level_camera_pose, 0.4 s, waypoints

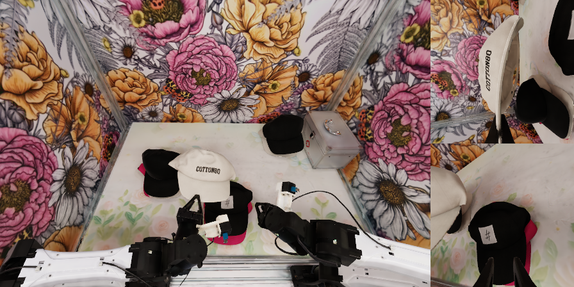R 152 607 241, -32 62 72, 85 52 -6, 23. L -55 555 244, 17 15 97, -5 99 -14, 3. Camera 795, 0 76 64, 100 0 0
R538652310468562572585552494023 L486639311517515597495599486003

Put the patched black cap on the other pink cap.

R558648329488570571599509508023 L508652300520512597510599486000
